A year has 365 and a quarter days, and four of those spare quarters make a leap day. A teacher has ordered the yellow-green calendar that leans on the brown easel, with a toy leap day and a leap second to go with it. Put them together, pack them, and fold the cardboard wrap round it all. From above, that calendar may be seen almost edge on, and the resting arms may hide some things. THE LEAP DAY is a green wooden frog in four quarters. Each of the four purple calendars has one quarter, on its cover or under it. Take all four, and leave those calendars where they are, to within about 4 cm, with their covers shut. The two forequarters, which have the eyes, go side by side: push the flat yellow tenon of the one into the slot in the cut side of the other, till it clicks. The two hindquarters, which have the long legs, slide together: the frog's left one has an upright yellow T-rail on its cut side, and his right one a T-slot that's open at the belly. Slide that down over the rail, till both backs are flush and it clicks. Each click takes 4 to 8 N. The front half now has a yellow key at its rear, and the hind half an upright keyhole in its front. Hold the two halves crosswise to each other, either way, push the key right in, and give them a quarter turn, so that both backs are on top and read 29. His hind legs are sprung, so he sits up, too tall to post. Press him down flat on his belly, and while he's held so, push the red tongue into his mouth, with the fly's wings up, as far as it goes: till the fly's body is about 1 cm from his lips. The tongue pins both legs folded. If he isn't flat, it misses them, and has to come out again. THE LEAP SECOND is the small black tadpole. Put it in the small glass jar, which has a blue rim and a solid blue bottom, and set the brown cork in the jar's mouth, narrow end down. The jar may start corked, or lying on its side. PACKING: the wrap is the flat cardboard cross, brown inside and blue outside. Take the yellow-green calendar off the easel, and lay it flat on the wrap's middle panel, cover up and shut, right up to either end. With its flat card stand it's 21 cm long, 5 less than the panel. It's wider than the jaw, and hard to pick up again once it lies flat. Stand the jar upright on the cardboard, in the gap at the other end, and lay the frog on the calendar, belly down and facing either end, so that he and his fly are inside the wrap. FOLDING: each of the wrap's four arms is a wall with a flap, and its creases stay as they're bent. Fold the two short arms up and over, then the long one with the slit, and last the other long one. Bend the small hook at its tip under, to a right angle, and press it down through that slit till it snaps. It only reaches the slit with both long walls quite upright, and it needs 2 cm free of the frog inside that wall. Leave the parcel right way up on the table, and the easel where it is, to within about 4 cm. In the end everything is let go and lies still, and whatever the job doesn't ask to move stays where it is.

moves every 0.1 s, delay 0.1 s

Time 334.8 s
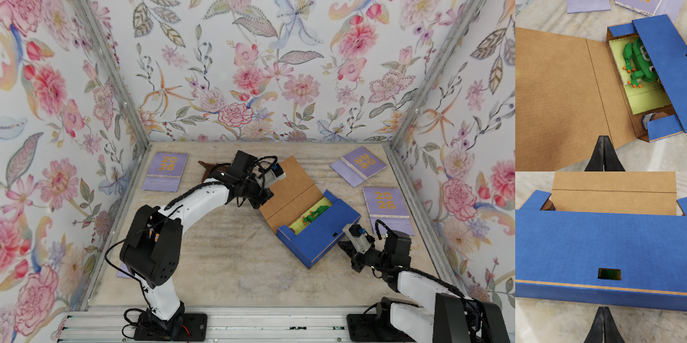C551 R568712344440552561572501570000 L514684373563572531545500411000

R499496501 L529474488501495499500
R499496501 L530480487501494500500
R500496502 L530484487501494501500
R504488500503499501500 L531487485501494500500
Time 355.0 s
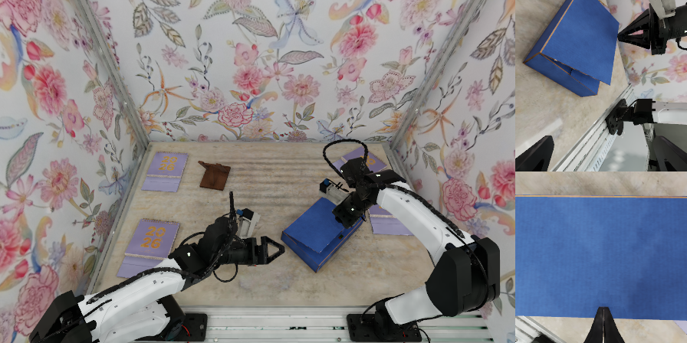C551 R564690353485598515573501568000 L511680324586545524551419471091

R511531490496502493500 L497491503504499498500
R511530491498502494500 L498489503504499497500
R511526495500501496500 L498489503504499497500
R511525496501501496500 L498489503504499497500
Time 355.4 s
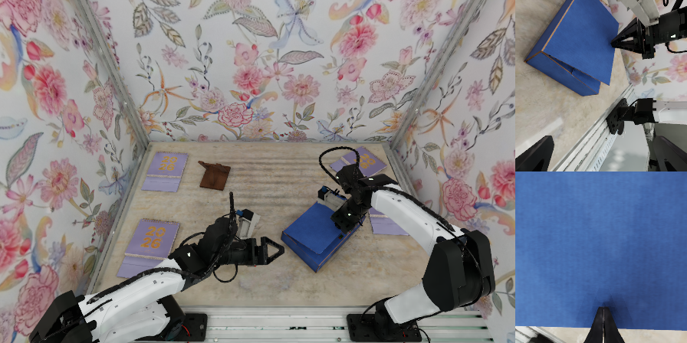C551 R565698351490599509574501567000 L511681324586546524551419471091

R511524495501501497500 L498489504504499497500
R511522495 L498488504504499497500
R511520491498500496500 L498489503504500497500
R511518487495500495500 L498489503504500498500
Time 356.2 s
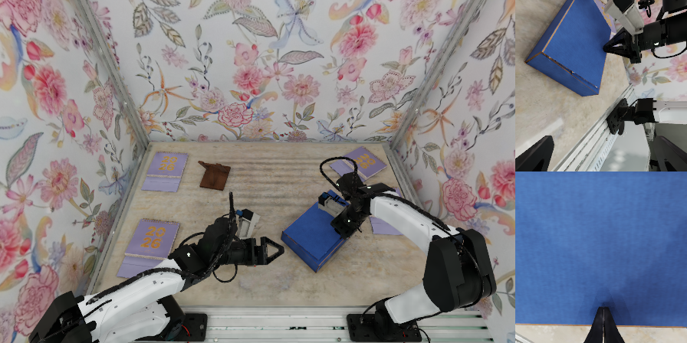C551 R567704350490599510574501567000 L511680324586545524551419471091

R513523476488500493500 L498490503503499497500
R513525474488500493500 L498490503503499497500
R513525474488500493500 L499490503503499497500
R513525474488500493500 L499490503503499498500
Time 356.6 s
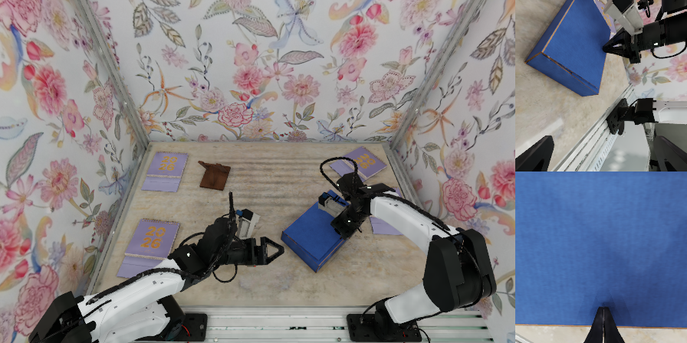C551 R567705350490599510574501567000 L511680324586545524551419471091

R512520478489500493500 L499490503503499498500
R512520477489500493500 L499490503503499498500
R512520477489500493500 L499490503503499497500
R512520477489500493500 L499490503503499498500
R512520477489500493500 L499491503503499498500
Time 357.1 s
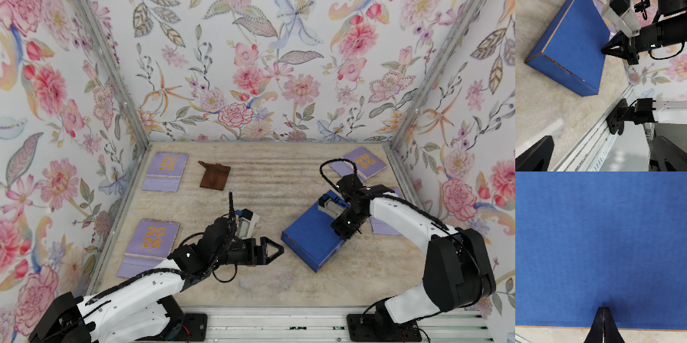C551 R567706349490599509574501567000 L511680324586545524551419470091

R512520477489500493500 L499492503503499498500
R512520477489500493500 L499492503502499498500
R512520477489500493500 L499492503502499498500
R512520477489500493500 L499492503502499498500
R512520477489500493500 L499492503502499498500
R512520477489500493500 L499492503502499498500
R512520477489500493500 L499493503
R512520477489500493500 L500495502
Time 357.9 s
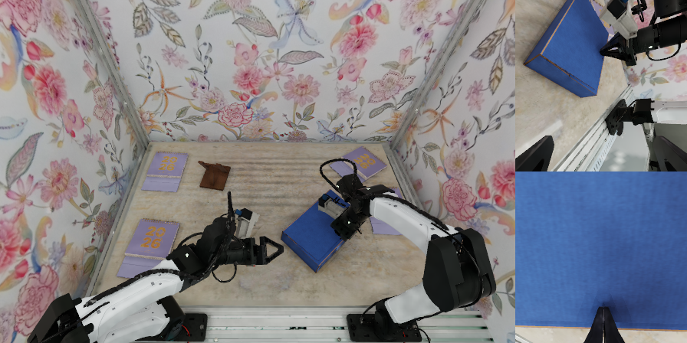C551 R567706349490599509574501567000 L510679324586544525550419470091

R512520477489500493500 L500496502
R512520477489500493500 L501496501
R512520477489500493500 L501496501
R512520477489500493500 L501496501
R512520477489500493500 L501496501
R512520477489500493500 L501496501
R512520477489500493500 L501496501
R512520477489500493500 L501496501
R512520477489500493500 L501496501
R512520477489500493500 L501496501
R512520477489500493500 L501497501
R512520477489500493500 L501498501
R512520477489500493500
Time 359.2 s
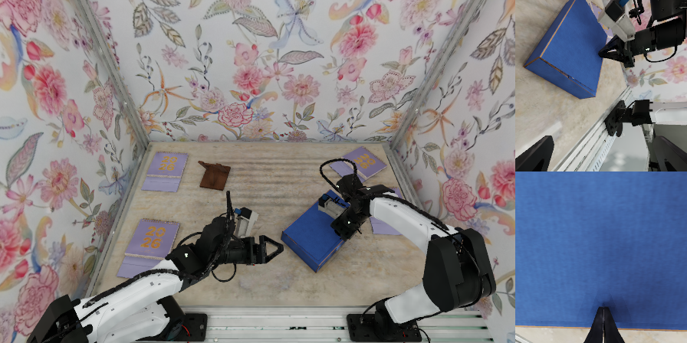C551 R567706349490599509574501567000 L510678324586543525550419470091

R512520477489500493500
R506501486494500497500
R500482495499500501500
R498471498503500503500
R496463504508500506500
R502476498511499508514
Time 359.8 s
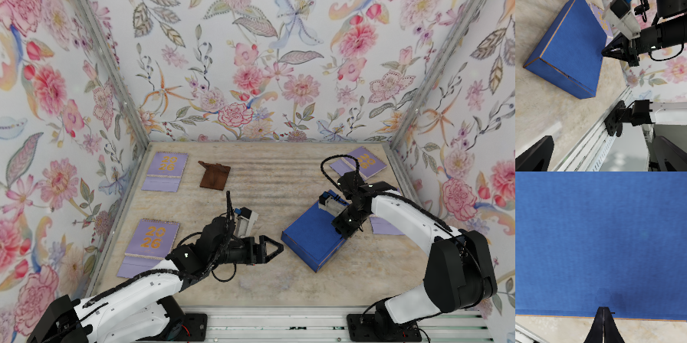C551 R566701350488599511574502567000 L510678324587543526550419469091

R507492491511499509513
R511505485513499511522
R511509485515498512514
R509506489518497514520
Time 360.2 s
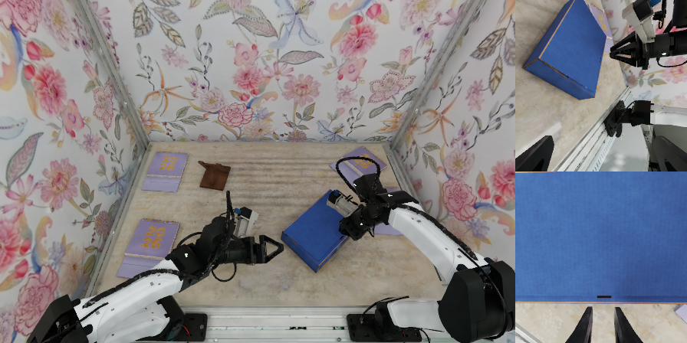C551 R569697347478595523575502566022 L511678325587543526549419469091

R507502493521497515513
R506502494521496515520
R505502493521495515514
R505502493521494514520
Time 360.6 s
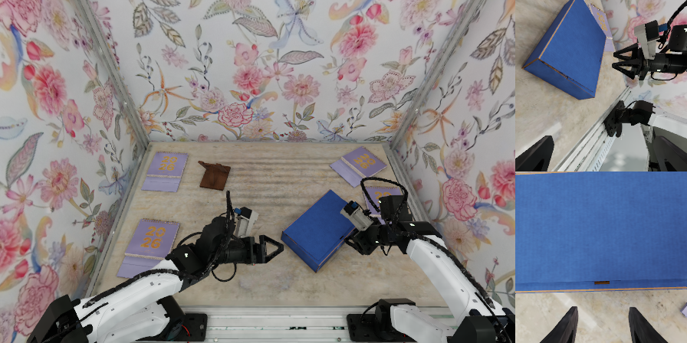C551 R573698343466586538577501564045 L511678325587543526549419469091

R505503492522494514514
R504503490522493514520
R502502490521493514514
R497500493516492510507
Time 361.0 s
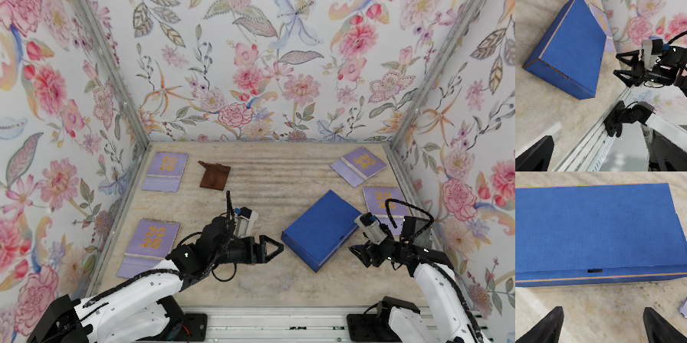C551 R579699340455569557578499563075 L511678325587543526549419469091

R494500494512492508514
R494502494509493507513
R497506492506495507507
R498509491504496507500
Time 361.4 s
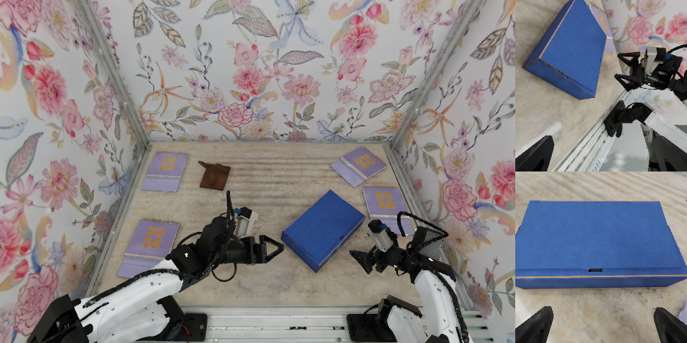C551 R580699339448558563576497565091 L511678325587543526549419469091

R497509490504496506500
R496511489503497507500
R494510489501497506500
R492508491500497505500
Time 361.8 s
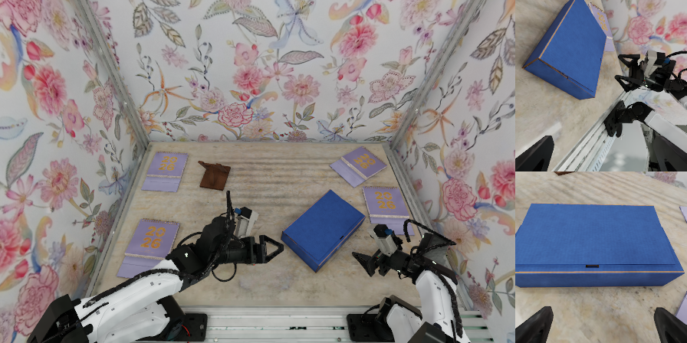C551 R582699338446552566576496565091 L511678325587543526549419469091

R491507492499497504500
R492508493498498504500
R493508493497498504500
R494508493497499504500
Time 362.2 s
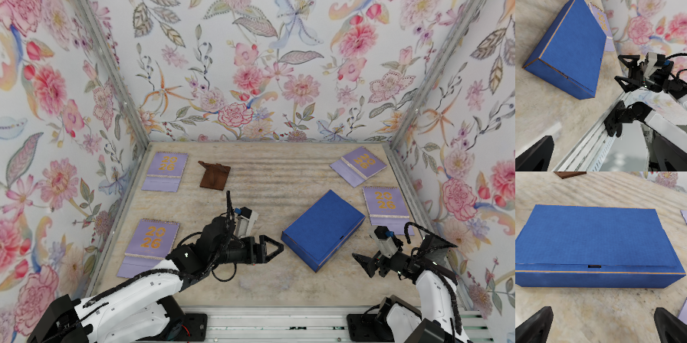C551 R582699337444550566575495566091 L511678325587543526549419469091

R494508493497499504500
R494508493497499504500
R493508493497499504500
R493508493496499504500
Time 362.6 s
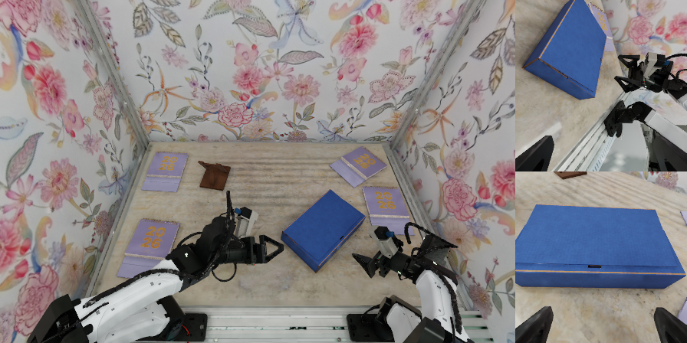C551 R582699337444550566574495567091 L511678325587543526549419469091

R493508493496499504500
R493508493496499504500
R493508493496499504500
R493508493496499504500
R493508493496499504500
R494507494497500503500
R496504496
R498502498
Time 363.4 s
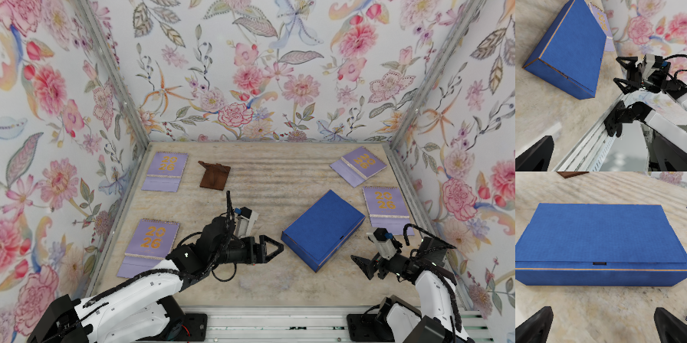C551 R581701336443550565574498567091 L511678325587543526549419469091

hold
hold
hold
hold
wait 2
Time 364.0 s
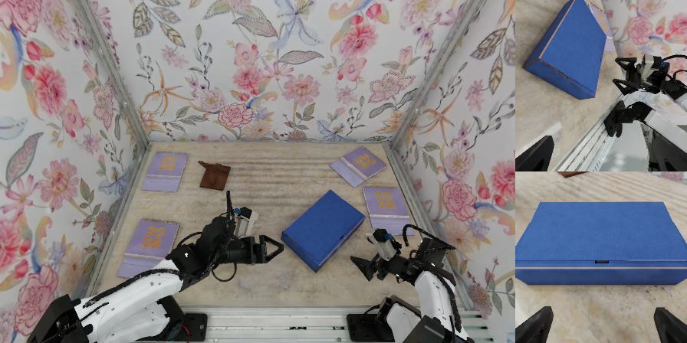C551 R580702336443551564575500567092 L511678325587543526549419469091

hold
hold
hold
hold
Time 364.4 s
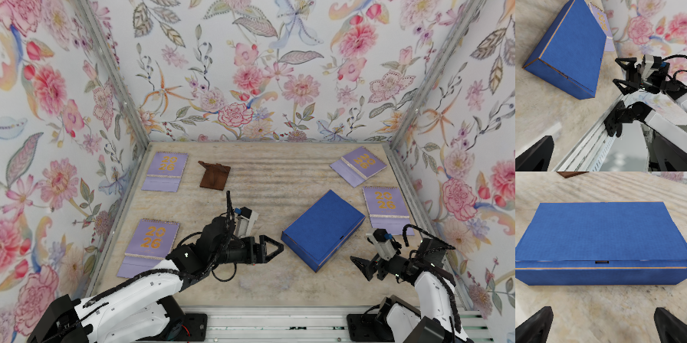C551 R580702336443551564575500566092 L511678325587543526549419469091

hold
hold
hold
hold
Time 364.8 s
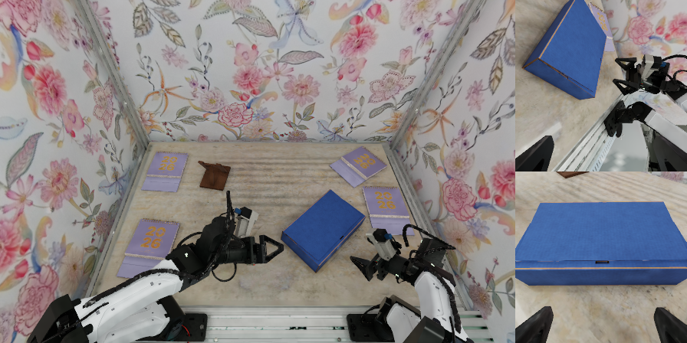C551 R580702336443551564575501566092 L511678325587543526549419469091

done
